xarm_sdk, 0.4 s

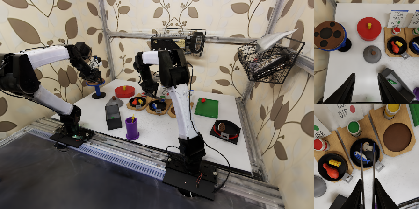R 325 -9 129, 30 -12 -95, -40 -92 -2, 26. L 256 322 200, 57 -1 -82, -2 -100 0, 52. Camera -390 -300 533, 80 29 -52, 34 -94 0
right.set_servo_cartesian([325.2, -9.5, 129.4, -179.0, -18.9, -24.0])
right.set_gripper_position(237)
left.set_servo_cartesian([256.4, 322.4, 199.9, 179.7, -34.5, -0.7])
left.set_gripper_position(472)

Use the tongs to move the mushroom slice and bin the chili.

right.set_servo_cartesian([323.4, -10.7, 128.4, -178.4, -19.1, -24.3])
right.set_gripper_position(203)
left.set_servo_cartesian([256.6, 322.2, 199.9, 179.7, -34.5, -0.7])
